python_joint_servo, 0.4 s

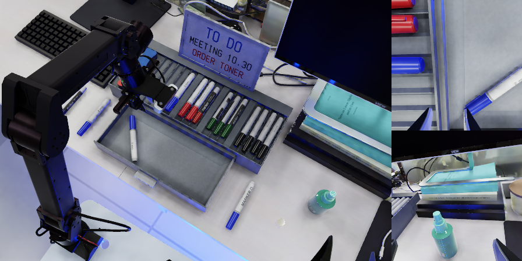R joints 12 1 1 -2 1 10, 241 -256 164, 98 19 -8, 18 -97 -17, 88. L joints 5 105 89 -71 12 99, 355 301 99, -1 -22 -98, -100 7 0, 29. Camera 25 -26 867, 38 21 -90, 48 -88 0
right.servo_j([0.206, 0.011, 0.019, -0.033, 0.026, 0.171])
right.gripper.move(0.088)
left.servo_j([0.094, 1.832, 1.545, -1.241, 0.216, 1.735])
left.gripper.move(0.029)

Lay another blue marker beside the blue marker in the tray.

left.servo_j([0.115, 1.828, 1.515, -1.308, 0.204, 2.117])
